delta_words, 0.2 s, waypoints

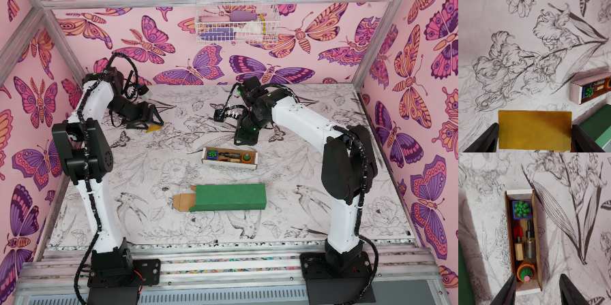R 29 740 541, -39 90 20, 20 -13 97, 41. L -265 761 609, 52 84 12, 85 -50 -15, 71. Camera 877, 0 84 54, 100 0 0

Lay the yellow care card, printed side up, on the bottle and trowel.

R left 13 up 22 away 9 tipaway 3 ccw 4 tipleft 16 open 5 L right 48 up 41 away 9 tipaway 3 ccw 2 tipright 15 close 7
